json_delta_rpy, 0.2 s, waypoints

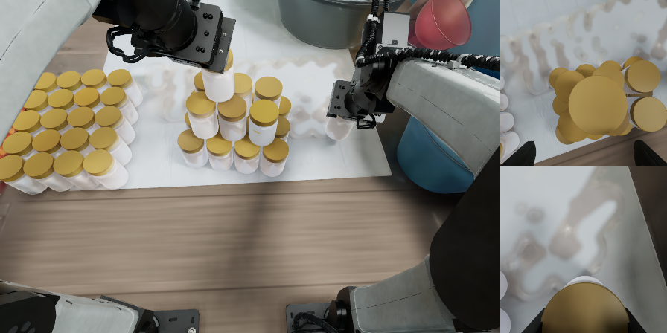R 412 -244 112, 47 -15 -87, -27 -96 1, 54. L 382 56 286, 52 -16 -84, -31 -95 -1, 77. Camera 50 -3 550, 46 -4 -89, -4 -100 2

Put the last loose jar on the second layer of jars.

{"right": {"position": {"x": -16.2, "y": 43.9, "z": 90.5}, "rotation": {"roll": 0.5, "pitch": 0.1, "yaw": 17.9}, "grip": 0.45}, "left": {"position": {"x": -44.5, "y": 57.3, "z": 4.1}, "rotation": {"roll": -1.2, "pitch": -3.4, "yaw": 8.3}, "grip": 0.89}}
